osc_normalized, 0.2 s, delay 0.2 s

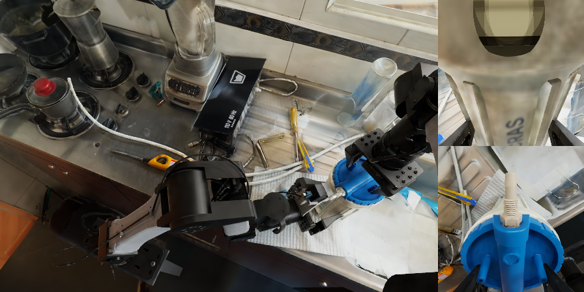R 310 -207 211, -2 1 -100, -61 -79 1, 65. L 294 -191 79, 61 -79 -5, -79 -61 2, 80. Camera 14 -14 706, 44 19 -88, 38 -92 0

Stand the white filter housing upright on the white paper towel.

[0.002, 0.002, -0.001, 0.002, -0.001, -0.029, 0.38, 0.002, 0.002, 0.003, -0.005, 0.003, 0.002, 0.04]
